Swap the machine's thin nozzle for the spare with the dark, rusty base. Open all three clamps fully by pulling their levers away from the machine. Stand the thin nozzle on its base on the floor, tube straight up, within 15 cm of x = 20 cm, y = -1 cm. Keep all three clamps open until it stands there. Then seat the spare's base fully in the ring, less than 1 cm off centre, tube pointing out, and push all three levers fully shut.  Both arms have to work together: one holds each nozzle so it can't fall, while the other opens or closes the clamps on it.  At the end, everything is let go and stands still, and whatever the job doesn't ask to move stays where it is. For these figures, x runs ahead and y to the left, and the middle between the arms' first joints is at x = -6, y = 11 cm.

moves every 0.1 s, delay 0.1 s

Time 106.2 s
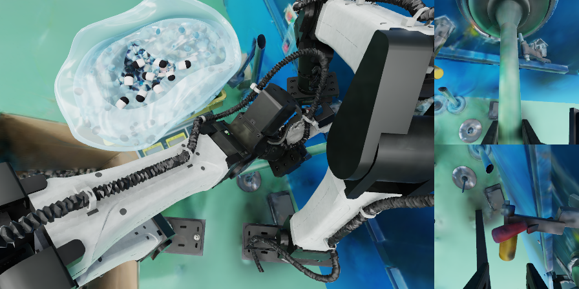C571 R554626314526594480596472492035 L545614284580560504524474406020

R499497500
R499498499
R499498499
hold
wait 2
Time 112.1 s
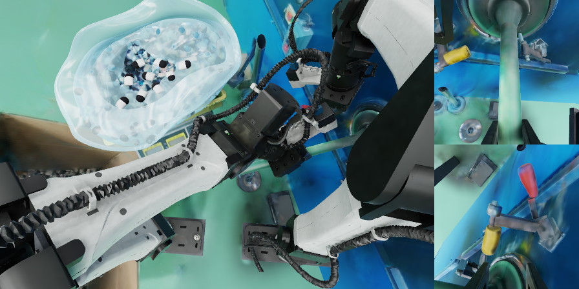C571 R564617312523596483558500582034 L545614284580560504524474406020

R480513517493486514500
R481511515494487513500
R482511519496487512500
R483511514496489511500
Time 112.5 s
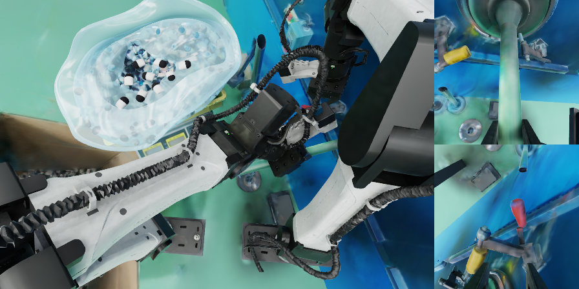C571 R561622319516597482546509588034 L545614284580560504524474406020

R485510509495491510500
R488509508496494509500
R489509507496495508500
R490509505496496507500
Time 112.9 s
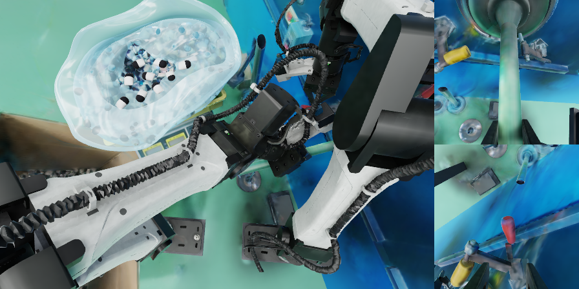C571 R559625323512597481539513591034 L545614284580560504524474406020

R490509505496497507500
R491508505496497507500
R491508505496497507500
R491507502496498506500
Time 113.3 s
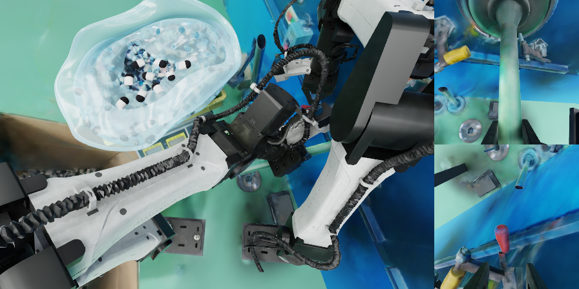C571 R559627325510598480536515592034 L545614284580560504524474406020

R492504500496499506500
R492502499497499505500
R492501499497499505500
R492502498497499504500
